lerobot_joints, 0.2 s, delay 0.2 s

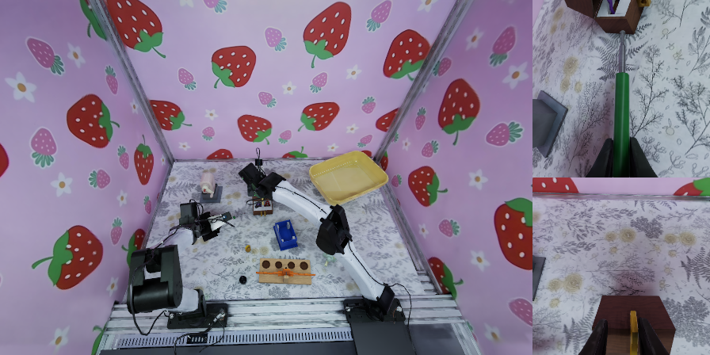R joints 48 143 140 -54 28 38, 461 87 143, 67 5 -74, 4 -100 -3, 27. L joints 6 84 35 -7 28 73, 330 262 62, 55 -42 -73, -83 -36 -42, 13. Camera -128 76 911, 64 -2 -77, -3 -100 0
{"right_j1.pos": 48.0, "right_j2.pos": 143.4, "right_j3.pos": 140.1, "right_j4.pos": -54.0, "right_j5.pos": 27.9, "right_j6.pos": 37.5, "right_grip.pos": 30, "left_j1.pos": 6.0, "left_j2.pos": 83.5, "left_j3.pos": 35.2, "left_j4.pos": -7.3, "left_j5.pos": 27.6, "left_j6.pos": 72.7, "left_grip.pos": 15}

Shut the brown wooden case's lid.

{"right_j1.pos": 47.5, "right_j2.pos": 143.9, "right_j3.pos": 139.9, "right_j4.pos": -57.6, "right_j5.pos": 26.5, "right_j6.pos": 37.6, "right_grip.pos": 23, "left_j1.pos": 6.0, "left_j2.pos": 83.5, "left_j3.pos": 35.2, "left_j4.pos": -7.3, "left_j5.pos": 27.6, "left_j6.pos": 72.7, "left_grip.pos": 0}
